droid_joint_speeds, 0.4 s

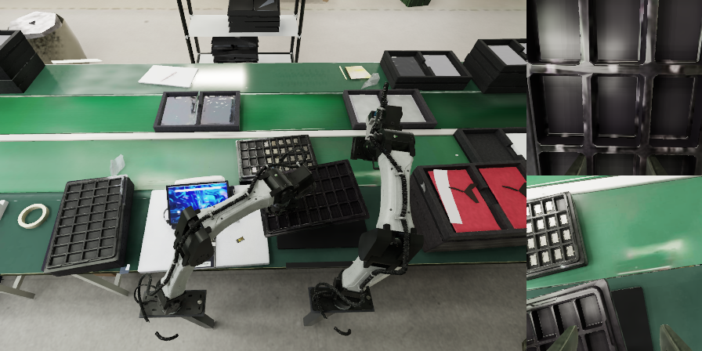R joints -11 95 110 -71 -2 -2, 395 -352 307, 55 -8 -83, -14 -99 0, 60. L joints -57 120 118 -75 -14 -64, 279 -81 172, 32 -5 -94, 13 -99 10, 40. Camera -146 -5 990, 55 -2 -83, -3 -100 1

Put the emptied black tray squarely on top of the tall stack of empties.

[0.00, 0.00, 0.00, 0.00, 0.00, 0.00, 0.36, 0.22, -0.39, -0.37, -0.05, -0.01, -0.12, 0.74]
